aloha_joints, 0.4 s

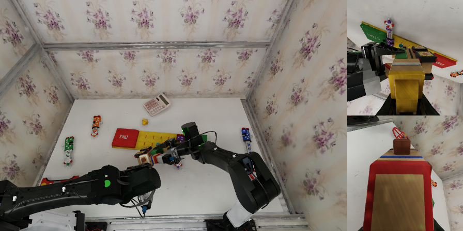R joints 28 94 49 3 -56 -82, 271 -2 142, -1 93 -37, 69 27 67, 52. L joints -77 77 71 -58 -38 100, 171 35 223, 69 -19 -70, -6 94 -32, 31. Camera -126 -59 878, 65 -2 -76, -2 -100 1
[-1.339, 1.345, 1.239, -1.014, -0.672, 1.748, 0.33, 0.483, 1.640, 0.859, 0.056, -0.982, -1.423, 0.55]

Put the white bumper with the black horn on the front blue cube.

[-1.331, 1.342, 1.222, -0.987, -0.660, 1.753, 0.00, 0.479, 1.645, 0.854, 0.012, -1.010, -1.427, 0.11]
